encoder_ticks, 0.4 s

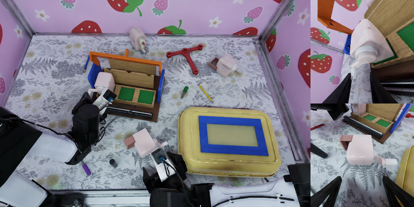R joints 88 86 22 10 44 43, 124 -30 39, 71 41 -58, 51 -86 1, 90. L joints -32 100 20 57 -40 40, 355 216 70, 93 19 -32, -14 -62 -78, 38. Camera 0 -3 696, 47 -3 -88, -2 -100 3
3053,3026,2297,2163,2548,2532,90,1687,3191,2270,2702,1589,2501,38

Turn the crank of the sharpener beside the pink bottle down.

3053,3026,2297,2163,2548,2532,90,1729,3137,2273,2607,1727,2262,39
